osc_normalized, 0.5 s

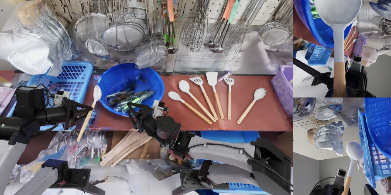R 216 17 250, 68 73 -3, -13 9 -99, 45. L 192 171 271, 44 -76 -48, 36 -34 87, 16. Camera -119 -38 825, 56 -1 -83, 1 -100 2

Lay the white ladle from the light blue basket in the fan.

[0.002, -0.001, -0.001, -0.002, 0.005, 0.002, 0.01, 0.171, -0.250, -0.051, -0.109, -0.092, -0.130, 1.00]
